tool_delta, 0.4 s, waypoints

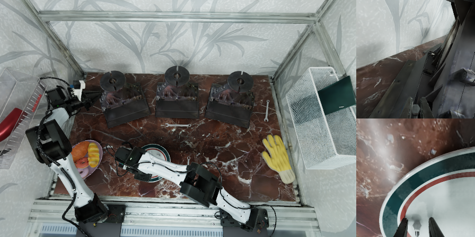R -149 906 154, 1 100 -1, 20 1 98, 26. L -414 824 531, 81 16 57, 59 -20 -78, 10. Camera 927, -1 90 43, 100 1 0

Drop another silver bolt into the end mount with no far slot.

R500500502501498500486 L499500504501499498490
